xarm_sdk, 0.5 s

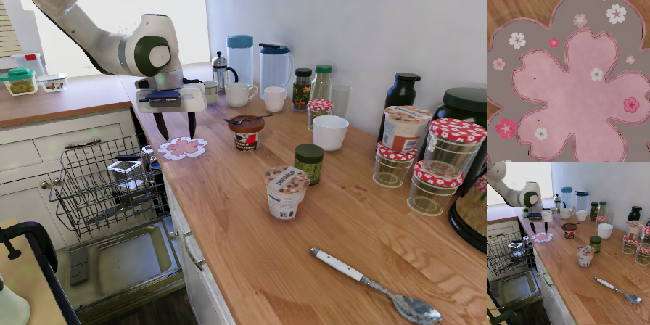R 559 147 19, 7 3 -100, -64 77 -3, 76. Camera 129 -542 384, 62 59 -51, 68 -73 -2
arm.set_servo_cartesian([558.5, 146.9, 18.9, -178.5, 4.2, -139.9])
arm.set_gripper_position(777)

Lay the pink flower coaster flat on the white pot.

arm.set_servo_cartesian([586.9, 143.5, 24.1, -179.2, 2.3, -146.3])
arm.set_gripper_position(667)
